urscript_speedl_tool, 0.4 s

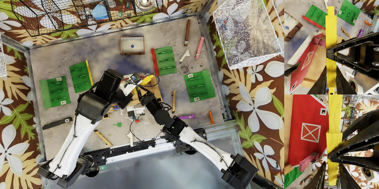R -14 635 84, -59 16 79, -20 -98 5, 30. L -50 635 59, 47 86 18, 61 -17 -77, 20. Camera 867, 0 100 8, 100 0 0

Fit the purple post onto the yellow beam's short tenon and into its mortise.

speedl(in_tool([-0.003, -0.002, -0.090, 0.01, 0.00, 0.02]), a=5) # right
rq_move(175) # right
speedl(in_tool([-0.001, 0.000, 0.001, 0.00, -0.01, -0.01]), a=5) # left
rq_move(255) # left
